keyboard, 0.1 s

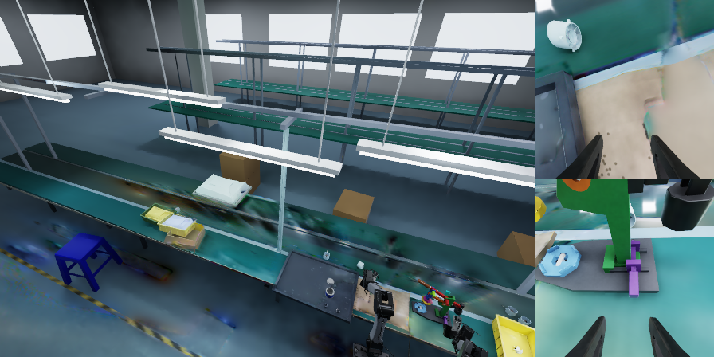R 1169 1685 842, 27 56 78, 93 6 -36, 45. L 748 1671 1135, 38 77 52, 75 8 -66, 49. Camera 1754, 0 54 84, 100 0 0

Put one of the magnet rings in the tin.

R> d1 f2 w1 L> a13 s2 k2 q1 j2 x1
